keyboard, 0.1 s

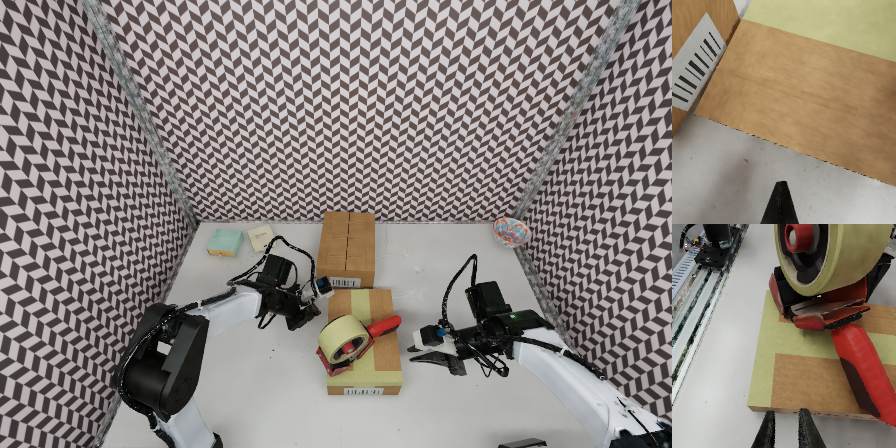R 158 696 284, -84 54 2, -5 -12 99, 15. L -64 789 437, 61 77 21, 32 1 -95, 0. Camera 856, -1 72 70, 100 1 0

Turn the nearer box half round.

R> a1 f17 s6 k3 e6 x15
